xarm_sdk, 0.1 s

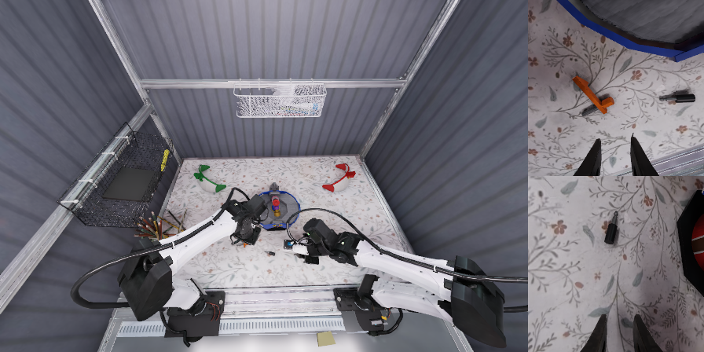R 159 -75 53, 18 49 -85, 98 -10 15, 24. L 202 119 90, 8 -6 -100, -43 -90 2, 24. Camera -59 56 792, 64 -1 -77, -2 -100 -1
right.set_servo_cartesian([158.9, -74.7, 53.3, 170.2, -30.3, 89.1])
right.set_gripper_position(224)
left.set_servo_cartesian([201.7, 119.3, 90.0, 178.9, -5.5, -25.4])
left.set_gripper_position(226)

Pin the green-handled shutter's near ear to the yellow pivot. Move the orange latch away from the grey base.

right.set_servo_cartesian([160.6, -29.1, 65.1, 173.3, -44.8, 79.0])
right.set_gripper_position(225)
left.set_servo_cartesian([215.7, 130.7, 85.6, 177.0, -9.2, -11.6])
